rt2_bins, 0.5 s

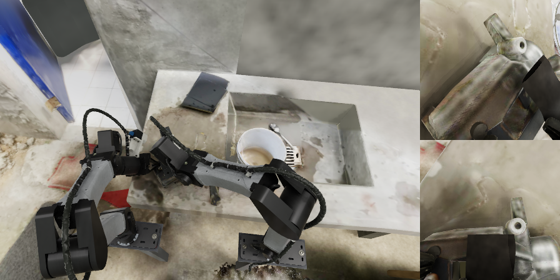R 240 117 101, 51 34 -79, 53 -85 -2, 33. L 223 176 79, 41 -57 -71, -6 -79 61, 0. Camera -111 -29 870, 49 3 -87, 10 -99 2

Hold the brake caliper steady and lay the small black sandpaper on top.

0 128 128 128 127 128 129 181 128 128 128 128 128 128 255
